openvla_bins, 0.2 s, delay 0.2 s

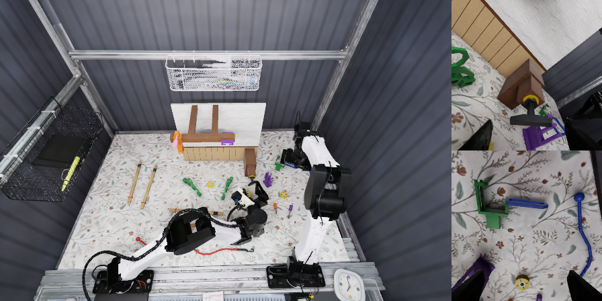R 309 71 960, 8 47 88, 94 25 -22, 85. L 109 161 913, -4 -77 64, 68 -49 -55, 72. Camera 891, 0 -64 -77

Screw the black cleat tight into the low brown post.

128 128 128 128 128 128 235 128 128 128 128 128 128 200
